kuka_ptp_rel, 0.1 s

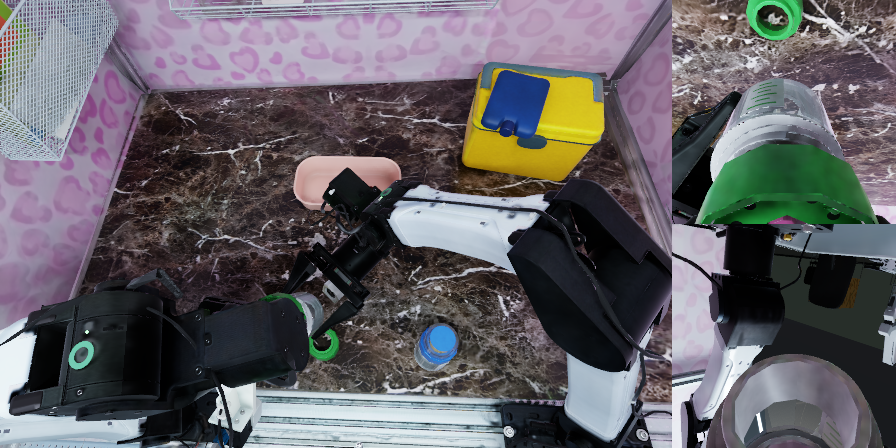R joints 48 116 75 -35 -80 94, 137 91 152, -70 69 -17, -68 -72 -15, 66. L joints -78 63 66 -76 -22 115, 107 113 218, 42 -18 -89, 19 98 -11, 68. Camera -4 -8 699, 46 9 -88, 4 -100 -8

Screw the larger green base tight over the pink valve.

R: PTP_REL {A1 0.03, A2 -0.03, A3 -0.17, A4 0.33, A5 0.00, A6 0.17}
R: GRIP(24.3)
L: PTP_REL {A1 0.07, A2 -0.02, A3 0.02, A4 0.00, A5 0.01, A6 0.05}
L: GRIP(27.1)
